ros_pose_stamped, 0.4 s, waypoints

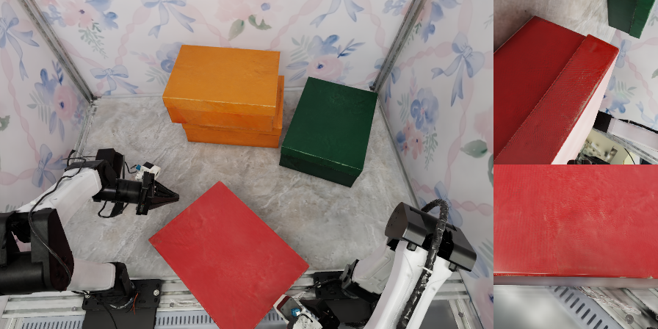R -91 -115 152, 51 46 -73, 67 -74 0, 93. L 217 163 146, 3 -90 -43, 34 -39 85, 3. Camera -130 -29 858, 53 -1 -85, -4 -100 -1
right_pose: {position: {x: -0.0906, y: -0.1147, z: 0.1518}, orientation: {x: -0.867, y: -0.335, z: -0.345, w: 0.133}}
right_gripper: {position: 0.0931}
left_pose: {position: {x: 0.2175, y: 0.1630, z: 0.1461}, orientation: {x: 0.831, y: 0.154, z: -0.083, w: 0.529}}
left_gripper: {position: 0.0035}

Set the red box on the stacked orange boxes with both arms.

right_pose: {position: {x: -0.0784, y: -0.1113, z: 0.1623}, orientation: {x: -0.852, y: -0.329, z: -0.380, w: 0.143}}
right_gripper: {position: 0.0940}
left_pose: {position: {x: 0.2108, y: 0.1593, z: 0.1499}, orientation: {x: 0.825, y: 0.149, z: -0.092, w: 0.537}}
left_gripper: {position: 0.0024}
